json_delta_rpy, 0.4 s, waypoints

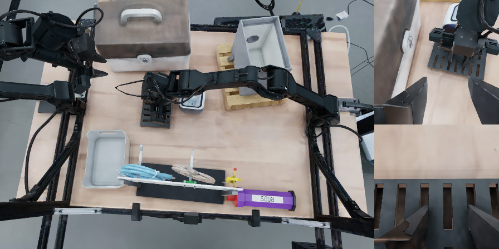R 22 160 27, 1 55 -83, 100 -3 -1, 36. L 45 277 253, 16 -62 -77, -97 -24 -1, 40. Camera -307 12 942, 27 2 -96, 5 -100 0

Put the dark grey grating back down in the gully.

{"right": {"position": {"x": 11.8, "y": -47.0, "z": 156.1}, "rotation": {"roll": 5.1, "pitch": 2.5, "yaw": -2.1}, "grip": 0.00}, "left": {"position": {"x": 0.0, "y": -0.1, "z": 0.1}, "rotation": {"roll": 0.0, "pitch": 0.0, "yaw": -0.1}, "grip": 0.51}}
